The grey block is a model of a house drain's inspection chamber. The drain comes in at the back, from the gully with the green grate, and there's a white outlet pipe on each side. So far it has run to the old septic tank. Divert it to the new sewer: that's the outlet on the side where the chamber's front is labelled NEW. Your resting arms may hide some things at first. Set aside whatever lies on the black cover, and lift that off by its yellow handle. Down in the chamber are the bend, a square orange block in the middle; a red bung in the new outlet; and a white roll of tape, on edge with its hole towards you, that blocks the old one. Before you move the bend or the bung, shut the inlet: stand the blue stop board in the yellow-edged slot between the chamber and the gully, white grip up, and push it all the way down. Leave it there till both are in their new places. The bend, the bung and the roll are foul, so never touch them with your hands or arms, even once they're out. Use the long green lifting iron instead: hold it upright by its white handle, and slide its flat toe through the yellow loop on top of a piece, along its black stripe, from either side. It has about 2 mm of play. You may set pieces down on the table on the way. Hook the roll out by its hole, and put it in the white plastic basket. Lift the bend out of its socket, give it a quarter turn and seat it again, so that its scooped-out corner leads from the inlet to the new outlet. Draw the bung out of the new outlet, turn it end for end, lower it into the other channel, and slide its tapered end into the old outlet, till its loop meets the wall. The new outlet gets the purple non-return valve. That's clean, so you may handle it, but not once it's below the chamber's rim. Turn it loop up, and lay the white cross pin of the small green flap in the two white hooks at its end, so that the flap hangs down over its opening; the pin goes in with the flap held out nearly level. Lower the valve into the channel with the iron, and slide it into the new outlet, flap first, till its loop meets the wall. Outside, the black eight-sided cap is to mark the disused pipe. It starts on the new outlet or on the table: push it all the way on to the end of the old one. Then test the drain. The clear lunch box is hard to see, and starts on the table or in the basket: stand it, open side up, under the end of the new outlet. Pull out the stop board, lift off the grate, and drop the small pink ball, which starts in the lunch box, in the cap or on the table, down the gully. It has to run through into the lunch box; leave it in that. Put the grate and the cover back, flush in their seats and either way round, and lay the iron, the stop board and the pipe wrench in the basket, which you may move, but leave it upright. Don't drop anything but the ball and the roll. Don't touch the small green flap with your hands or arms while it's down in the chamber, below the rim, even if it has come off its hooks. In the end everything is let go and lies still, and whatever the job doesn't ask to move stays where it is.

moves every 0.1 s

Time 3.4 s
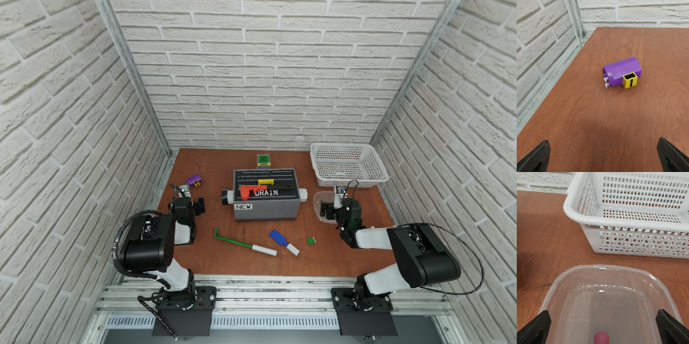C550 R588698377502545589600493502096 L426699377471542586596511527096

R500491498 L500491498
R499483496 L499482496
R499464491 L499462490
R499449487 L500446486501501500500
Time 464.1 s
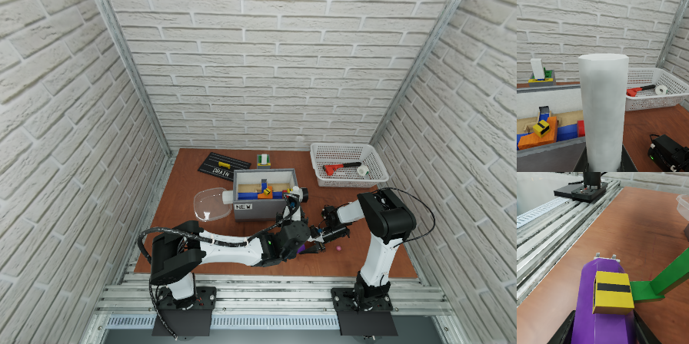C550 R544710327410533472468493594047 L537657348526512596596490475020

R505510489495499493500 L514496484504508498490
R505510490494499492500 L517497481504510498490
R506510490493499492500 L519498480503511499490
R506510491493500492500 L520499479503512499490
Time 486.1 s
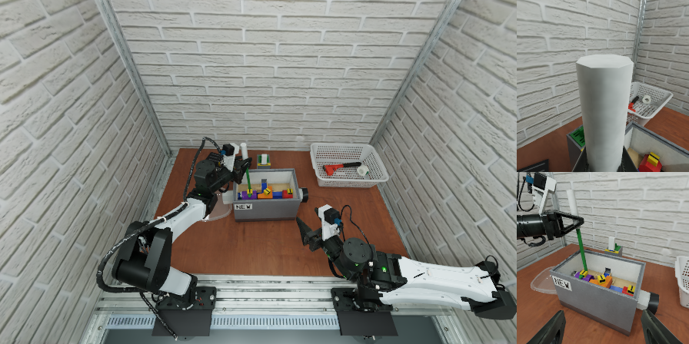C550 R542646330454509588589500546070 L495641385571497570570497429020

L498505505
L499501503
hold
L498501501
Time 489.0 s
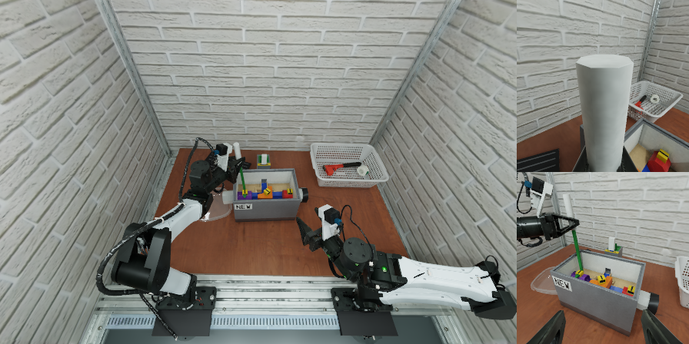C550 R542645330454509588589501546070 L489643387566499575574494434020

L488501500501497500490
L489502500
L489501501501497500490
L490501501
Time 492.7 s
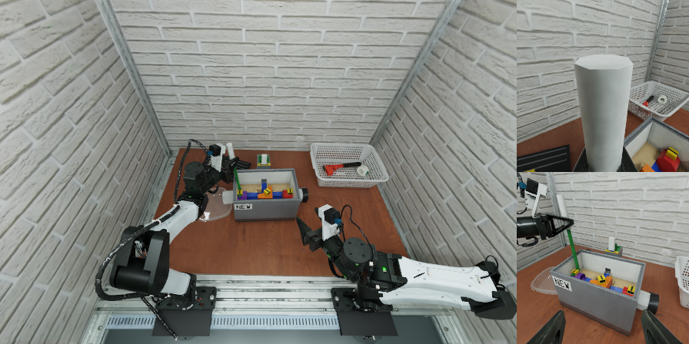C550 R542645330454509588589501546070 L483643388563498577577495437020

L501497520
L500497517499499499490
L500498516
L499498517
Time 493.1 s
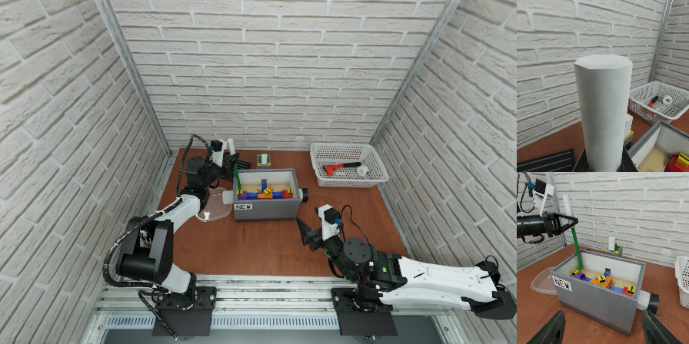C550 R542645330454509588589501546070 L483643394563499578578496437020

L498499517498498498490
L496498513498498498490
L495496509498497497490
L495494505499497497490
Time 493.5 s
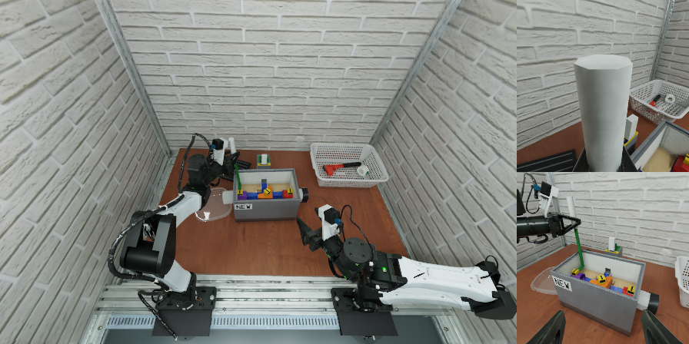C550 R542645330454509588589501546070 L483644396563500578577497437020

L494494505499497497490
L494494505499497497490
L495494505499497497490
L495494505499497497490
L495494505499498497490
L495494504499498497490
L496494503
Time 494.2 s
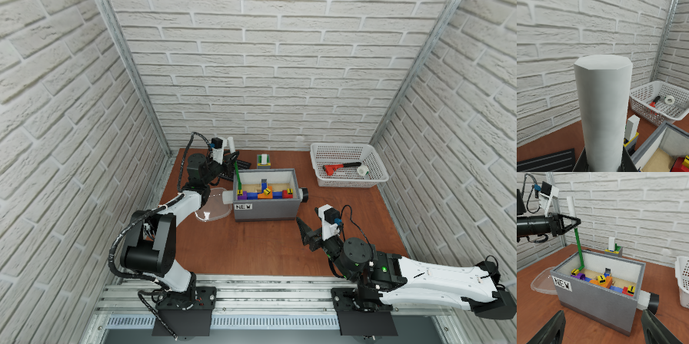C550 R542645330454509588589501546070 L483644397563500578578494438020

L497494502
L498494501
L498494501
L499494501
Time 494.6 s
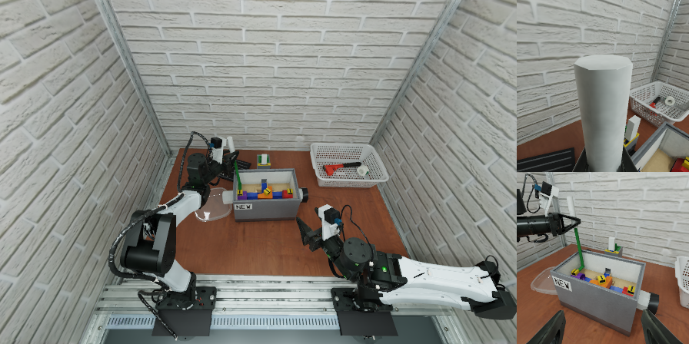C550 R542645330454509588589501546070 L482644397562500578578492438020

L499494500
L499494500
L499494500
L499495500
L499495500
L499495500
L499495500
L499496500
L500496500
L500496500
L500497500
L500497500
L500498499
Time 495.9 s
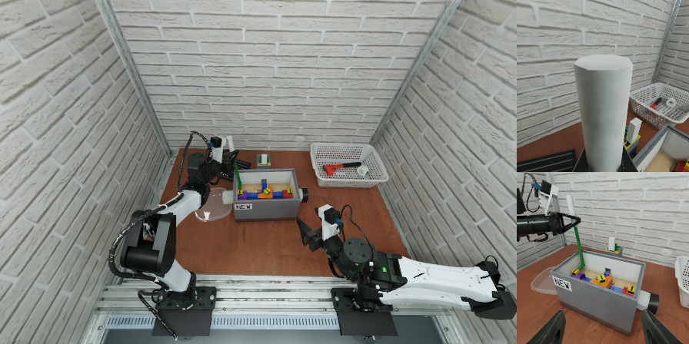C550 R542645330454509588589501546070 L482643398562499579579493439020

hold
hold
hold
hold
R493488503503497499500
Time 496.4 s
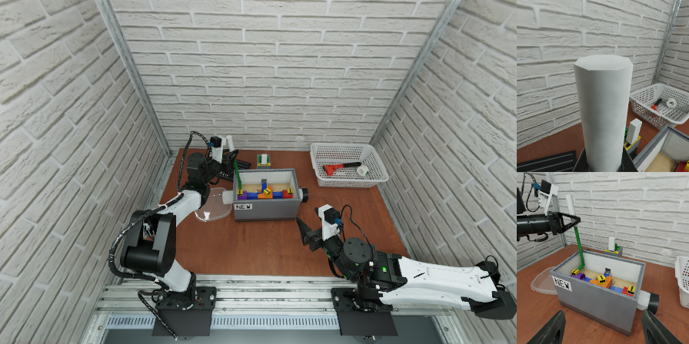C550 R541645330454509588588500547070 L482643398561499579579493439020

R486476506505493499500
R476466511509489496500
R470462513513486493500
R467465513515484491500 L500491494502500500490
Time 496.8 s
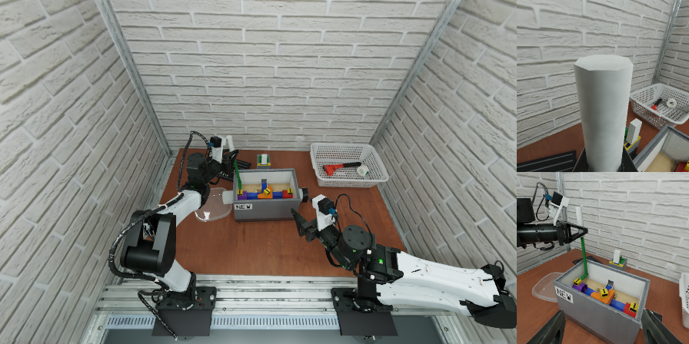C550 R536637335448506585585492552070 L482643398561499579579493439020

R467467512517483490500 L499481490505500500490
R470466512519483490500 L499476487504500500490
R471465511521484490500 L500475486502501500490
R474461513524483491475 L504468489498505501490
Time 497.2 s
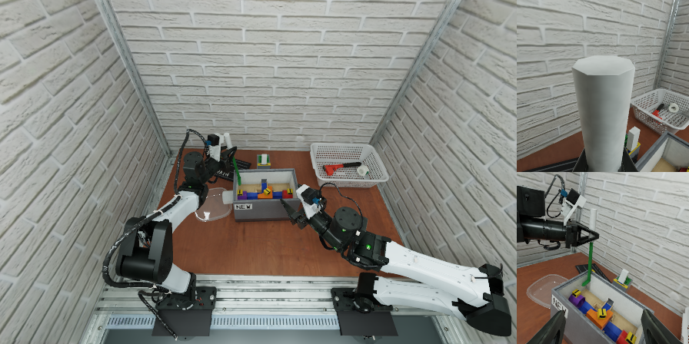C550 R527631341438502579575473560064 L481636395560495580580497440020

R474459515527483490475 L508461494495509502490
R477461517529484489487 L513462498491512501490
R478461515532483489500 L518467497490515500490
R482463514533484489500 L533481490487519495490
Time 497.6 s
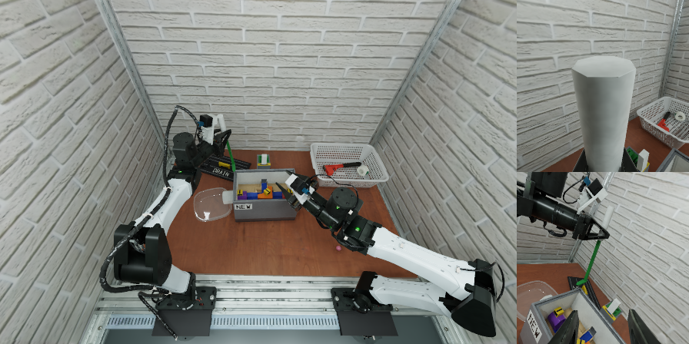C550 R521624350429494570562449559046 L476616399558492581581503442020

R485464514534484488500 L558508480477527490490
R489467513536485488500 L571527475471533486490
R492469514538486488500 L574529474470535484490
R496476513538487487500 L570523473471535483490
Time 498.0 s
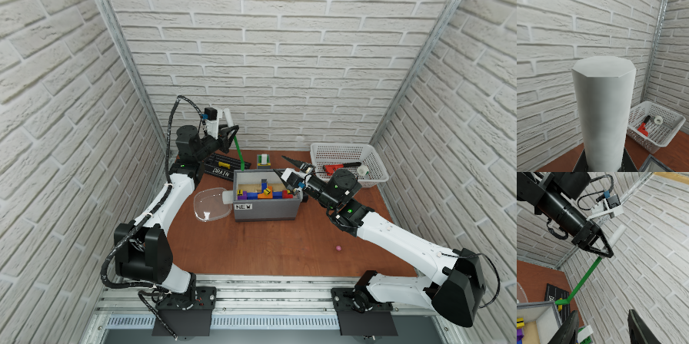C550 R519618359420486558547425547046 L485613396568494573573492432020

R498480513539487486500 L567516470472534483490
R502483511538488487500 L567515466472535483490
R505487510537488487500 L567517464471535484490
R508493509537489487500 L566521463469535485490
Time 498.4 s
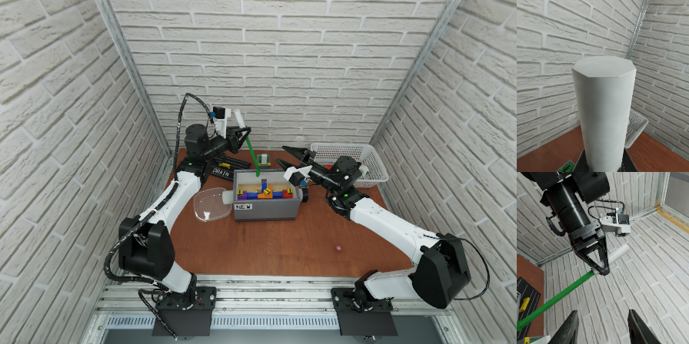C550 R521616367413481545532408523046 L496613392578493562558474423020

R511498510537490487500 L564525462468535486490
R514505510537490486500 L561534461465535488490
R517509511536491486500 L559543459463534490490
R519514509535491486500 L557548458463534492490
